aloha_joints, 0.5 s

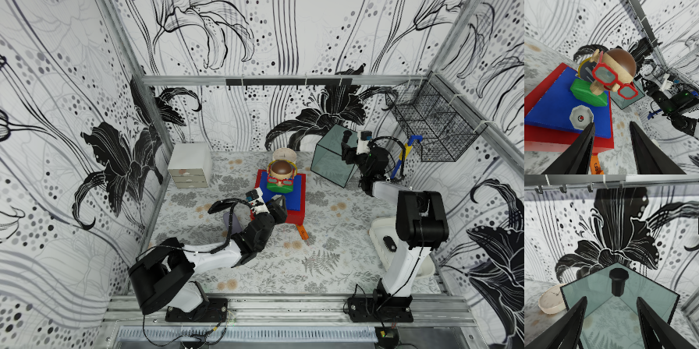R joints -1 112 69 39 -11 -1, 576 -289 234, 98 17 -7, 17 -99 0, 69. L joints -53 82 34 36 -29 -52, 311 32 204, 91 -38 -16, -17 -71 69, 44. Camera -137 80 901, 63 1 -77, 0 -100 -1
[-0.931, 1.432, 0.589, 0.629, -0.514, -0.904, 0.46, -0.021, 1.961, 1.204, 0.674, -0.200, -0.018, 0.73]

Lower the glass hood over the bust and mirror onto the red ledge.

[-0.621, 1.271, 0.447, 0.555, 0.006, -0.397, 0.48, -0.021, 1.965, 1.202, 0.704, -0.154, -0.008, 0.73]
